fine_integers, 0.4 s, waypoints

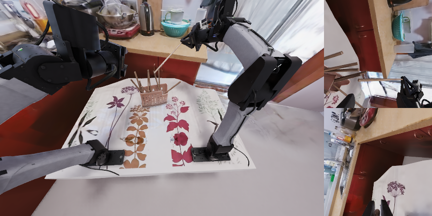R 517 -146 367, 62 70 -36, 12 -53 -84, 9. L 307 130 374, 91 -23 -35, 29 -27 92, 52. Camera -74 -2 563, 58 -4 -82, -4 -100 3
51734,-14641,36747,-20000,2724,-7785,884,30657,13005,37400,17447,11105,9786,5207

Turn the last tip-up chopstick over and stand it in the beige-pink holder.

41472,-15742,33885,-18873,12682,-4981,0,32044,12839,36752,15656,14016,8260,5228
